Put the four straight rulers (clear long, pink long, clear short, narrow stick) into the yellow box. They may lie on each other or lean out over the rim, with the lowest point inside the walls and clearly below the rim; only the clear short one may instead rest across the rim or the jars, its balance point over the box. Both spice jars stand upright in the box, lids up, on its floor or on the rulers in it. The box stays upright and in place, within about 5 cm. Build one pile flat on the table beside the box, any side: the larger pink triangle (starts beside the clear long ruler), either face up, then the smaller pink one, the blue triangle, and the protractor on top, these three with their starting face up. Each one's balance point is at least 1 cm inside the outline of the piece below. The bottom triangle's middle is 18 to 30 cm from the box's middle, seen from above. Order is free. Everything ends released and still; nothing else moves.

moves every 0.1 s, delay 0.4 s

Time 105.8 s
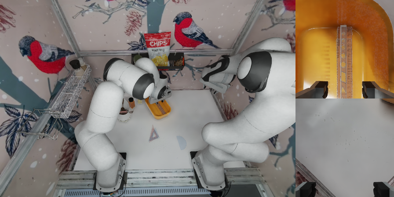C549 R618677417500600500429500571073e596559322 L523708417500600500590500543043e479580342

L510500471501503500500
L512500470501503500500
L512499469501502500500
L513499470500502500500
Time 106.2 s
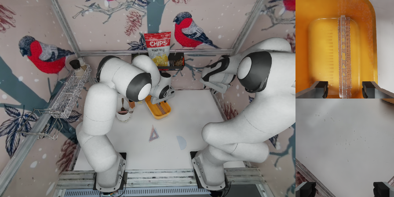C549 R618677417500600500429500571073e596559322 L528702407500600500591500541043e477575335

L512499470500503500500
L512499470
L512499470501502500500
L512500470501503500500
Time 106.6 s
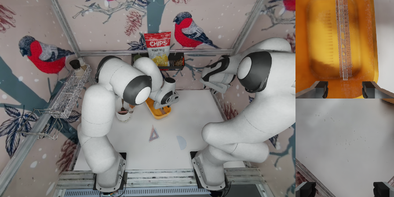C549 R618677417500600500429500571073e596559322 L534703394500600500593500536043e477572330

L512500469501503500500
L512499470501503500500
L512499470
L512499470500502500500
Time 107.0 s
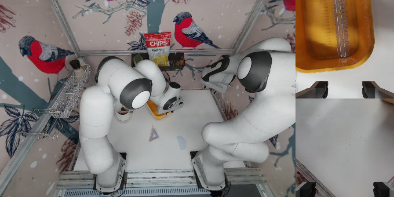C549 R618677417500600500429500571073e596559322 L540703381500600500595501532043e478571326

L512499470500503500500
L512499470500503500500
L512500470501502500500
L512500470501502500500
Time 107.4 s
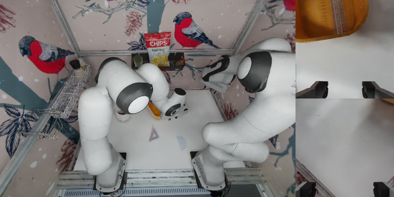C549 R618677417500600500429500571073e596559322 L546703368499600500596501528043e479570321

L512499470501503500500
L512499471500503500500
L512500471500502500500
L512501470500502500500
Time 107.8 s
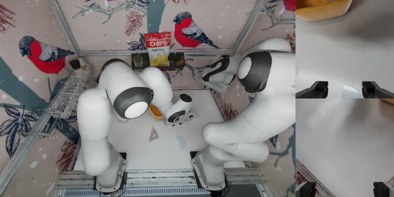C549 R618677417500600500429500571073e596559322 L551703357499600500597501524043e480569318

L507501483
L506506488501501500500
L506510489501502500500
L508512483
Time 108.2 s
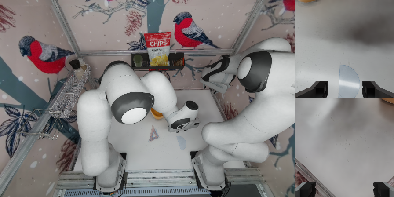C549 R618677417500600500429500571073e596559322 L556703345500600500598501520043e481569314

L505506489
L501506499
L500508501
L501511498
